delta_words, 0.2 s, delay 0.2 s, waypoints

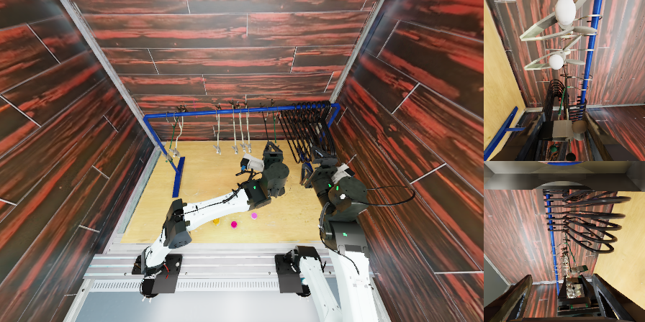R 234 400 326, -8 2 100, -2 100 -2, 90. L 105 434 405, -2 -2 100, 2 -100 -2, 53. Camera 796, 0 79 62, 100 0 0

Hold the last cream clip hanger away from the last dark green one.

R tipaway 0 open 1 L right 2 down 2 near 4 tipaway 0 open 37
